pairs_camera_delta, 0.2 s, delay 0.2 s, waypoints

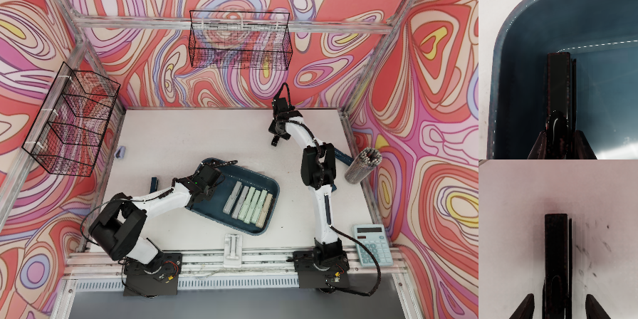R 191 -128 1184, 6 9 99, 90 43 -10, 43. L -144 102 1017, -4 -5 100, 88 46 5, 26. Camera 980, 3 -52 -85

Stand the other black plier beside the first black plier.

R: position x=-2 y=+6 z=+24 rotation rx=+0.5 ry=-0.2 rz=-0.2 grip=-3 | L: position x=-3 y=+19 z=+28 rotation rx=-0.5 ry=+0.1 rz=+0.1 grip=-18
